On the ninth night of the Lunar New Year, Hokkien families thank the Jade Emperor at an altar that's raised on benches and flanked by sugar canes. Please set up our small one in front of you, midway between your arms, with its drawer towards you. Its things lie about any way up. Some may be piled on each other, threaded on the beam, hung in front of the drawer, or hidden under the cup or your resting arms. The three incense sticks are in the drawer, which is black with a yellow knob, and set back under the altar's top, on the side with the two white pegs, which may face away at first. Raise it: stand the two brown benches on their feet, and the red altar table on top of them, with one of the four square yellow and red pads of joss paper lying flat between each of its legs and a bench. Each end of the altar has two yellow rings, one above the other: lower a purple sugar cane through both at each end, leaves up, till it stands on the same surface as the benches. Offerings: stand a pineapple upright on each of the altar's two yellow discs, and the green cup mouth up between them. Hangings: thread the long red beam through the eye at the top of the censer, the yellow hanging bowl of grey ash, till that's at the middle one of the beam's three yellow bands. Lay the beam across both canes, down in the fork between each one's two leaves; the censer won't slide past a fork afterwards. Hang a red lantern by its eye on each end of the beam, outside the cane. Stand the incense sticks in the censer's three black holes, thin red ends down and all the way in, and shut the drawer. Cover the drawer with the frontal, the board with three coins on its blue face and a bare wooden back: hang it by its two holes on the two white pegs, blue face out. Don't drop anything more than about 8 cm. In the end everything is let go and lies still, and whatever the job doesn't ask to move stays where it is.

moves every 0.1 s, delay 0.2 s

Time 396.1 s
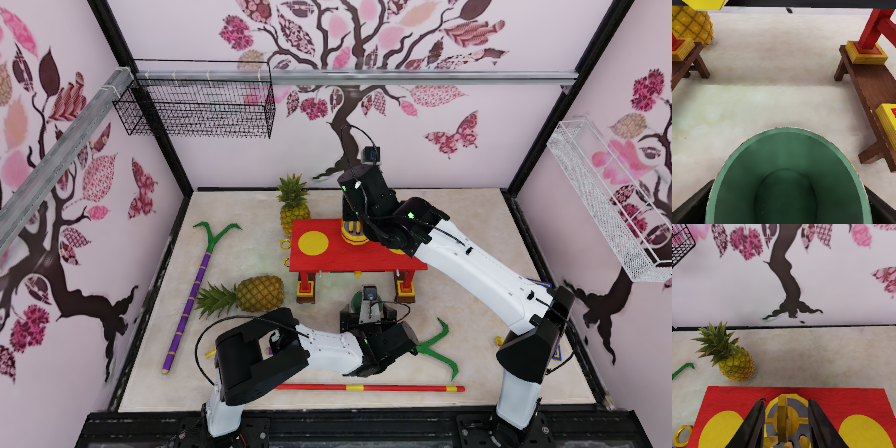C550 R511633387492546588600507506032 L516706352500548588600499501091

R495517505498499495500 L501515500496501501500
R495517505498499495500 L501515500496501501500
R495517504498499496500 L501515500496501501500
R496516504498499496500 L501513500497501501500
R496515504498500496500 L502508499
R496514503498500496500 L502503500
R496514503498500496500 L502501500
R497513503498500497500
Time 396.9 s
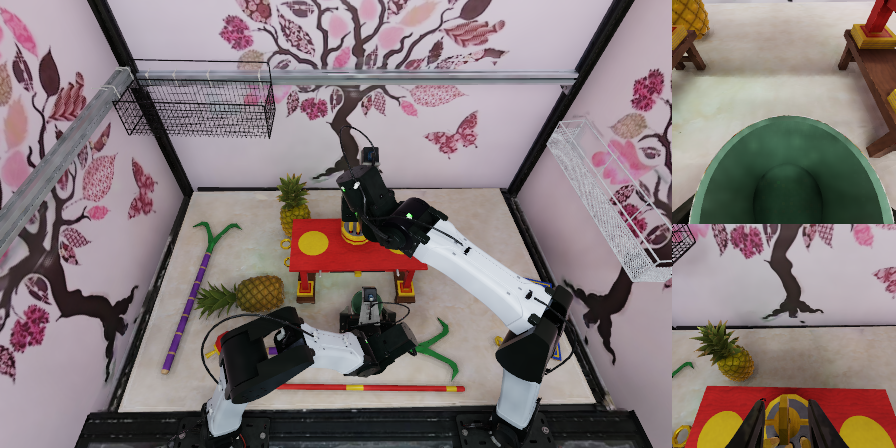C550 R511634387492546588600506506032 L516710352499550586600501500091

R497513503498500497500
R497512503498500497500
R497512503498500497500
R497512503498500497500
R497512503498500497500
R497512503498500497500
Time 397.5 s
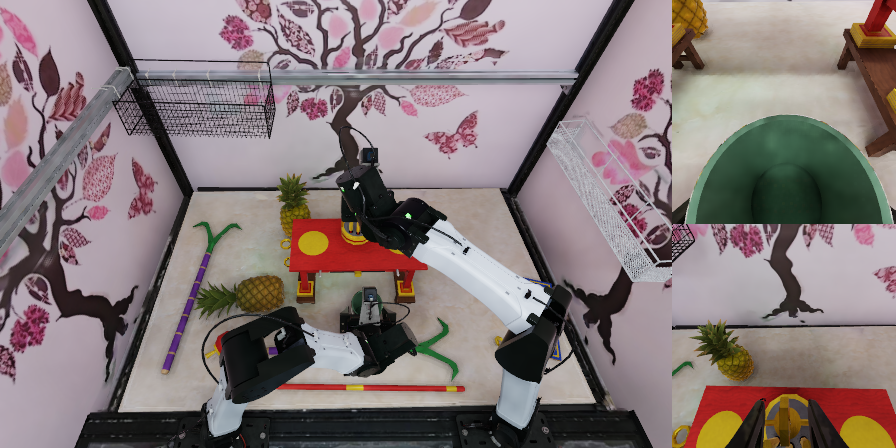C550 R511634387492546588600506506032 L516710352500550586600500500091

R497511502498500497500
R499506501
hold
hold
hold
